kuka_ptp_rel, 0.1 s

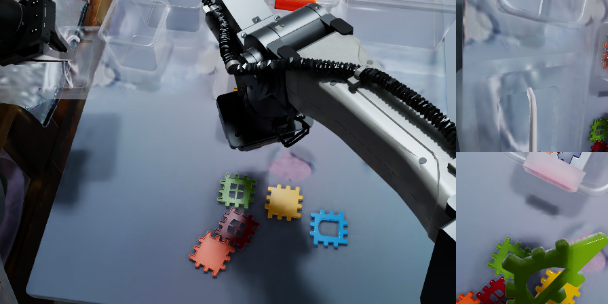R joints 33 113 99 -62 0 14, 362 3 130, 20 13 -97, 33 -94 -6, 16. L joints 14 129 131 -84 26 10, 463 266 173, 22 -40 -89, -2 -91 41, 5. Camera 22 6 726, 46 5 -88, 3 -100 -4

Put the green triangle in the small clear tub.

R: PTP_REL {A1 -0.88, A2 4.79, A3 6.90, A4 -0.60, A5 0.28, A6 2.94}
R: GRIP(11.9)
L: GRIP(0.0)
